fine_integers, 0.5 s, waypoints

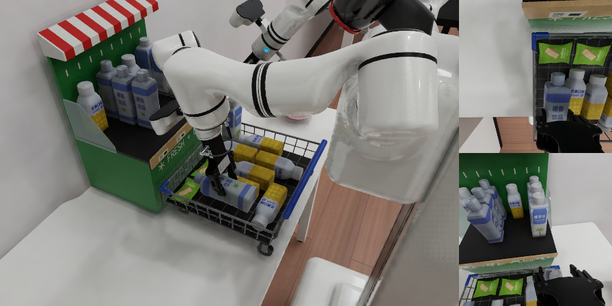R 391 -157 265, 58 -4 -81, -6 -100 1, 61. L 281 95 160, -30 1 -95, -4 -100 0, 50. Camera 6 646 783, 33 -68 -65, -90 -44 0
39051,-15694,26504,29665,-860,9518,6130,28124,9531,15978,-30953,536,4789,4989

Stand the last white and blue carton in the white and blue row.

34146,-15318,19880,28349,-1495,11494,6162,31085,9355,19624,-31663,796,-100,902
